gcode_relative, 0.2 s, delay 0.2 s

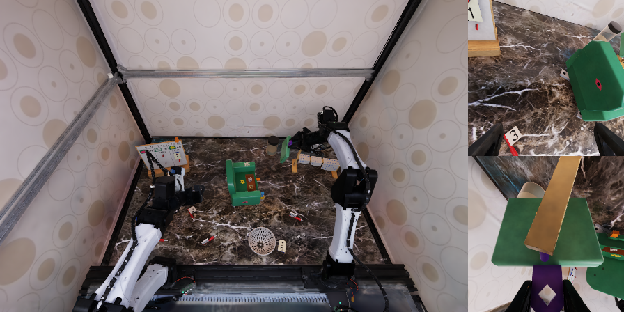R 529 -223 188, 37 61 -70, -93 22 -30, 30. L 287 228 175, 74 -31 -60, -12 -93 34, 95. Camera -123 63 884, 64 -1 -77, -1 -100 1

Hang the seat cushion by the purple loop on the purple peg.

T1 G91 G1 X1.9 Y-2.8 Z-4.7 A0.0 B0.3 C-0.4 S0.0
